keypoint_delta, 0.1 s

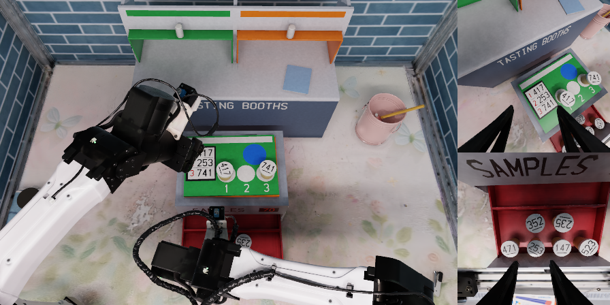R -30 769 129, -1 97 26, 100 1 -1, 48. L -91 633 347, 36 78 51, 85 -4 -53, 66. Camera 867, -1 89 45, 100 1 0

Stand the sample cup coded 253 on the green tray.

R501517504502499501493500501 L500500500504500498496500502
